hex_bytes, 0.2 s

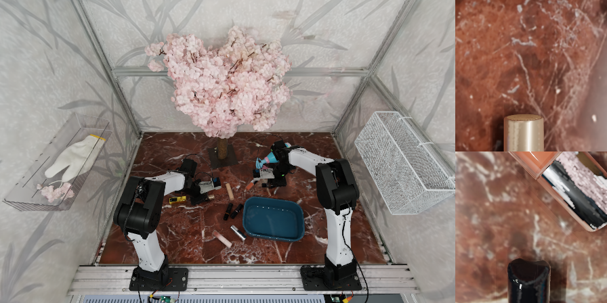R 202 872 507, -24 97 -2, -1 2 100, 19. L -98 871 438, 45 89 11, 27 -1 -96, 20. Camera 889, 0 77 63, 100 0 0

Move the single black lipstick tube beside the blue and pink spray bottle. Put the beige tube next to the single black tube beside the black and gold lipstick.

8247F9782800800800D948308007888137F280BD63
